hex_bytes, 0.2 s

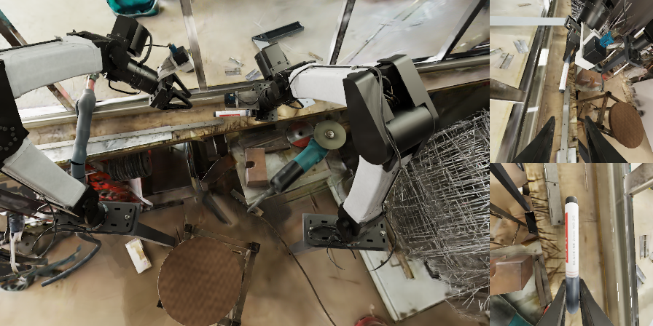R 23 673 431, -41 89 21, -6 -25 97, 19. L -149 588 412, 74 67 -4, 19 -26 -95, 43. Camera 823, 0 93 37, 100 0 0

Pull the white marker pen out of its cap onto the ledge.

84E7E981B7BA813752FFF8137F28368008008008DE
